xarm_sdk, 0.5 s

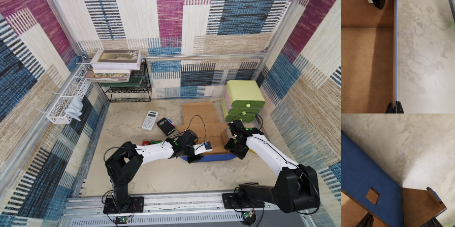R 225 -299 90, 10 -9 -99, -66 -75 0, 58. L 212 -116 91, 1 -71 -70, -100 -3 2, 2. Camera -109 46 883, 63 0 -78, -3 -100 -3
right.set_servo_cartesian([224.8, -298.9, 89.6, 179.9, -7.8, -41.6])
right.set_gripper_position(525)
left.set_servo_cartesian([211.6, -116.5, 91.4, 178.4, -45.2, -87.3])
left.set_gripper_position(22)

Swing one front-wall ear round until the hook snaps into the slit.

right.set_servo_cartesian([238.5, -304.5, 89.3, 181.6, -9.5, -18.6])
right.set_gripper_position(313)
left.set_servo_cartesian([211.9, -116.6, 91.6, 178.6, -45.2, -87.5])
left.set_gripper_position(0)
